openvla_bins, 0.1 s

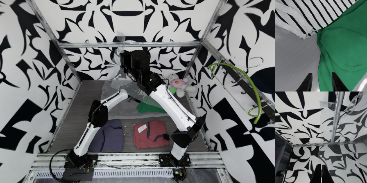R -83 -196 531, -52 -68 52, -8 65 76, 1. L 22 76 897, 41 36 84, 77 35 -53, 33. Camera 801, 0 -63 -78

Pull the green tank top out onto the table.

128 128 128 128 128 128 0 127 127 128 128 128 128 99
